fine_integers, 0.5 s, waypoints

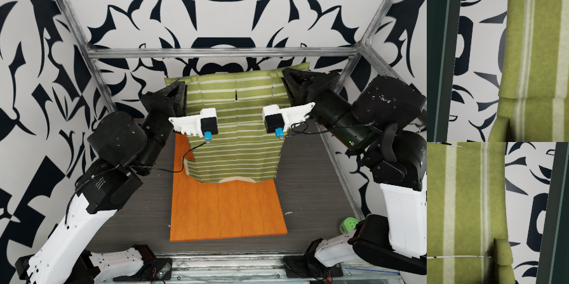R 263 -99 632, 86 50 7, -18 18 97, 11. L 262 127 606, 90 -38 23, 20 -11 -97, 11. Camera -125 68 897, 62 -2 -78, -2 -100 1
26345,-9906,63245,6531,15629,14525,1149,26212,12720,60636,-8713,12860,-16415,1135

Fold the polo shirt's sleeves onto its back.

32332,-9332,63751,6707,15605,14834,0,32307,12424,60621,-8980,13065,-16581,0
